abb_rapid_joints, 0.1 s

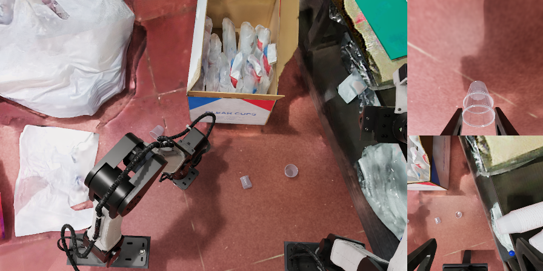R joints -13 77 97 -83 -5 -12, 277 -331 459, 45 -2 -89, -1 -100 2, 94. L joints -37 116 47 -21 0 0, 221 113 64, -1 0 -100, -60 -80 0, 37. Camera -2 34 1211, 29 1 -96, 4 -100 0
T_ROB_R: MoveAbsJ [-13.3,77.2,97.3,-83.3,-5.0,-11.8], vmax, fine, tool0;
T_ROB_R: g_MoveTo 94.0;
T_ROB_L: MoveAbsJ [-36.8,116.2,46.8,-20.9,0.1,-0.4], vmax, fine, tool0;
T_ROB_L: g_MoveTo 36.5;

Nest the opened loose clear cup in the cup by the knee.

T_ROB_L: MoveAbsJ [-36.7,118.9,47.5,-20.9,0.2,-0.3], vmax, fine, tool0;
T_ROB_L: g_MoveTo 63.9;
